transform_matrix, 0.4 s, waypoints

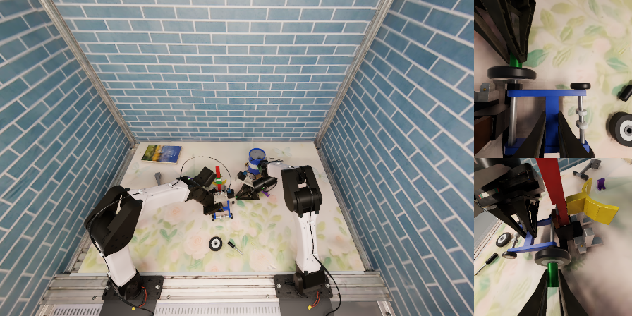R 345 -77 31, -28 84 -46, 93 12 -34, 15. L 284 4 38, -1 -51 -86, -99 -13 9, 16. Camera -53 -58 801, 64 -1 -77, -1 -100 1
right matrix: 0.231 0.932 -0.278 0.345 0.523 0.122 0.844 -0.077 0.821 -0.341 -0.459 0.031; gripper: 0.015
left matrix: 0.153 -0.988 -0.012 0.284 -0.854 -0.126 -0.505 0.004 0.498 0.087 -0.863 0.038; gripper: 0.016

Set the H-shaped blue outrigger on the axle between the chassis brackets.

right matrix: 0.198 0.943 -0.269 0.346 0.522 0.131 0.843 -0.069 0.830 -0.307 -0.466 0.035; gripper: 0.013
left matrix: 0.149 -0.989 -0.011 0.286 -0.844 -0.121 -0.522 -0.002 0.515 0.087 -0.853 0.041; gripper: 0.015
